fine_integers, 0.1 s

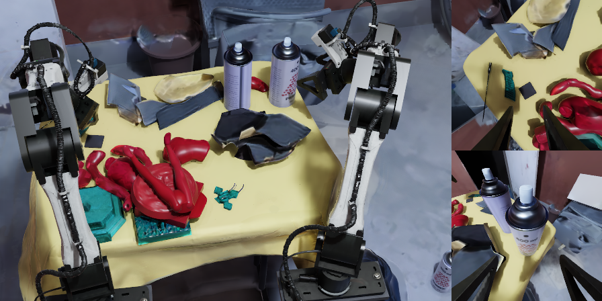R 503 -284 125, 57 70 -44, 77 -64 -2, 94. L 437 248 108, 41 -26 -87, -66 -75 -9, 45. Camera -576 51 1125, 65 -8 -76, -12 -99 0
50278,-28377,12520,-21152,-9719,-13104,9360,43668,24824,10845,27488,-10704,7549,4519

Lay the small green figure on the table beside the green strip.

50254,-28381,12508,-21146,-9699,-13111,9400,42046,22838,14333,27506,-11031,8286,4457
